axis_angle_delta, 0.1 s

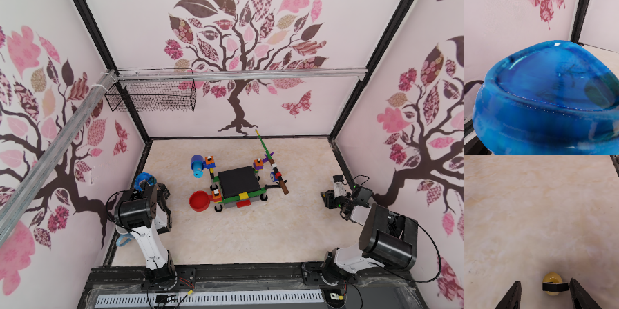R 321 -401 47, 77 11 -63, 12 -99 -3, 53. L 359 453 51, 75 60 -27, 63 -78 1, 93. Camera -125 60 888, 64 -1 -77, -3 -100 -1

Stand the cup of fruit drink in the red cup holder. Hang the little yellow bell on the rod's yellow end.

right position: 0.8 -0.8 0.6; rotation: -0.74 -0.42 -0.53 2.8; gripper: 5.4
left position: 0.7 0.4 -0.7; rotation: 0.28 0.49 -0.83 1.9; gripper: 9.3
